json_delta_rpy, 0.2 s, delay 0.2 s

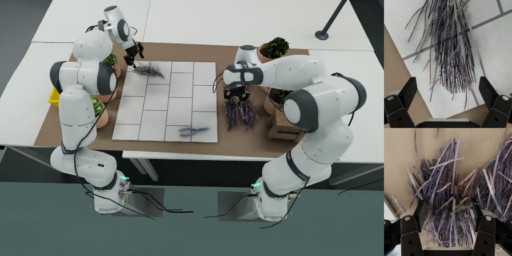R 435 -230 32, -20 3 -98, -13 -99 0, 58. L 692 344 54, -8 -19 -98, -92 39 0, 87. Camera -239 -29 1036, 45 2 -89, 5 -100 0

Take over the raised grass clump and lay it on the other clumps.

{"right": {"position": {"x": -0.4, "y": -0.3, "z": 0.3}, "rotation": {"roll": 0.0, "pitch": 0.0, "yaw": -0.2}, "grip": 0.81}, "left": {"position": {"x": -0.4, "y": -0.1, "z": -16.4}, "grip": 1.00}}
